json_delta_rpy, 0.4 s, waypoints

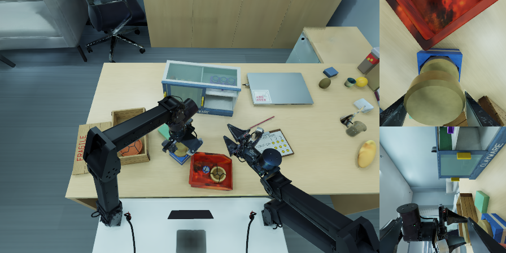R 270 -130 196, 79 62 -1, -1 0 -100, 84. L 269 53 108, 0 -8 -100, -78 62 -5, 66. Camera -113 30 866, 52 -2 -85, 0 -100 2

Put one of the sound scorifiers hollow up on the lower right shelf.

{"right": {"position": {"x": 0.5, "y": 0.3, "z": 0.0}, "rotation": {"roll": 0.1, "pitch": 0.0, "yaw": -0.1}}, "left": {"position": {"x": 15.0, "y": 15.0, "z": 30.0}, "rotation": {"roll": -31.9, "pitch": 8.6, "yaw": 17.4}, "grip": 0.59}}
